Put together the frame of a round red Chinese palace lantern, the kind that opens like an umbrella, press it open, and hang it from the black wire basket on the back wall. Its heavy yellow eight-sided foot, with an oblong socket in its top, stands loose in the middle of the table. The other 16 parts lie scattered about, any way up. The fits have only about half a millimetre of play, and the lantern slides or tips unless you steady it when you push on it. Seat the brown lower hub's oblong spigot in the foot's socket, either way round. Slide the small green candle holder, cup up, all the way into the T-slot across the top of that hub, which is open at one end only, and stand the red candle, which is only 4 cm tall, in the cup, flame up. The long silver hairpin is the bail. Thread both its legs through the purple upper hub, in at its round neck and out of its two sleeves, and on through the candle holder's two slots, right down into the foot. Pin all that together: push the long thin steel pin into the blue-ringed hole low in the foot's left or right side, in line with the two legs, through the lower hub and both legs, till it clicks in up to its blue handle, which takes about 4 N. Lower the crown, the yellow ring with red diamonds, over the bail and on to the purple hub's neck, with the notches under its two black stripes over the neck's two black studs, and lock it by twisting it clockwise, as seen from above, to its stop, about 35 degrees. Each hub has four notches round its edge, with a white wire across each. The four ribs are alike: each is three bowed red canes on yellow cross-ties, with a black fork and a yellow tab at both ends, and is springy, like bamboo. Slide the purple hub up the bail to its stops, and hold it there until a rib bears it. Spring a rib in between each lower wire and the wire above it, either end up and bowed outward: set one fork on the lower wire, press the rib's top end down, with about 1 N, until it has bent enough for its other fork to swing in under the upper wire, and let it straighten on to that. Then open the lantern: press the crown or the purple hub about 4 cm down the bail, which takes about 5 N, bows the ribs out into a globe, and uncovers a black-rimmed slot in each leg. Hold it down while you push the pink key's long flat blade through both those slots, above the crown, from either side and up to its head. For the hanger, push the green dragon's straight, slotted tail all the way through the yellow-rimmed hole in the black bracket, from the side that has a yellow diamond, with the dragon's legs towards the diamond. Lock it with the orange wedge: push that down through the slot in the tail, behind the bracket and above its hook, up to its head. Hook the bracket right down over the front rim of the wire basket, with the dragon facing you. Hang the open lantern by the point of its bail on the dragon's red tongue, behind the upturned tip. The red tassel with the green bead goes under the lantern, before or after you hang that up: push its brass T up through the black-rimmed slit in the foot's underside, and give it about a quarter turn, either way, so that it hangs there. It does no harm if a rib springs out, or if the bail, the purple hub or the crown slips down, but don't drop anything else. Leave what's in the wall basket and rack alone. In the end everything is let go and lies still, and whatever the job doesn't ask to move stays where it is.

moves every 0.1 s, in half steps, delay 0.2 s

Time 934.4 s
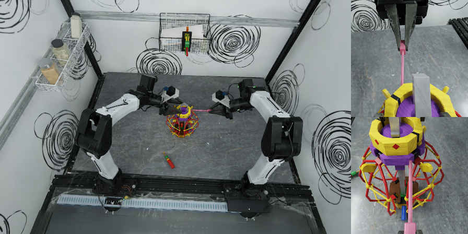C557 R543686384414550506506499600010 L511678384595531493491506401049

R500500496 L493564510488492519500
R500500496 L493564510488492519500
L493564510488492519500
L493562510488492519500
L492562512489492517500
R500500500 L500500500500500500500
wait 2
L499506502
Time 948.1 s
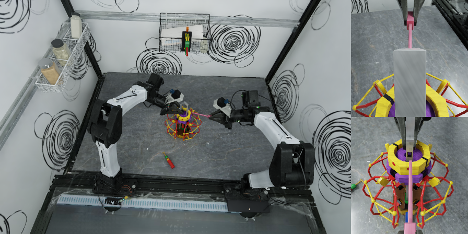C557 R542686375414546522525500597010 L513687383588542478476500403010

R488504510
R491504509
R491506509502500496491
R495506509
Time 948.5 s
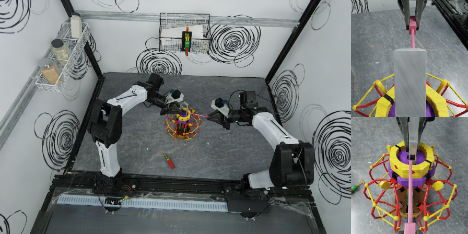C557 R540686375414546521524501597010 L512687383588542478476500403010

R495506509
R497506510
R497506510
R499506511
R499506511
R500506509
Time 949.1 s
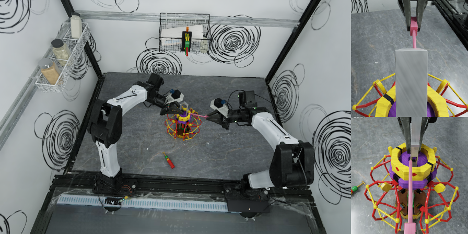C557 R539686375414546521524500597010 L512687383588543478476500403010

R499504506
R499502506
hold
hold
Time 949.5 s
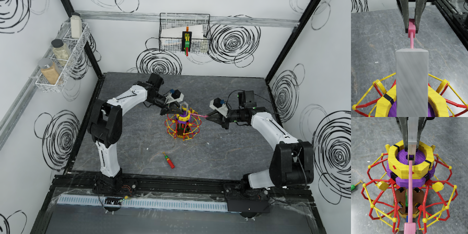C557 R539687376415548522524500597010 L512687383588543478476500403010

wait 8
R497496501
R496496503
R495494502500498500491
R494496503
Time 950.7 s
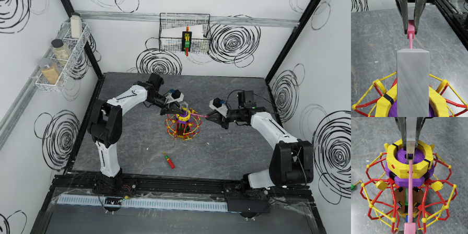C557 R539687376415548521524500597010 L512687383587543478476499403010

R495498502
R496502500
hold
hold
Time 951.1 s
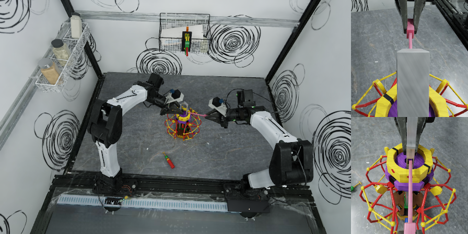C557 R538686376414547521523499597010 L512687383587543478476499403010

hold
hold
R501504503
R501504503499500497491
R498504504
